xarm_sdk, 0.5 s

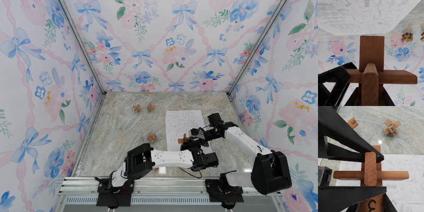R 218 -129 128, -1 77 -64, 100 5 4, 27. L 215 -98 157, 91 5 -41, -3 100 5, 27. Camera -123 67 879, 63 0 -78, 0 -100 1
right.set_servo_cartesian([217.6, -129.0, 128.3, 176.8, -50.2, 95.1])
right.set_gripper_position(248)
left.set_servo_cartesian([214.9, -97.8, 157.0, 173.5, 65.4, 175.9])
left.set_gripper_position(250)

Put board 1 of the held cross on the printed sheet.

right.set_servo_cartesian([217.7, -129.0, 128.3, 176.8, -50.2, 95.1])
right.set_gripper_position(153)
left.set_servo_cartesian([213.9, -89.1, 157.8, 172.9, 66.3, 176.4])
left.set_gripper_position(157)
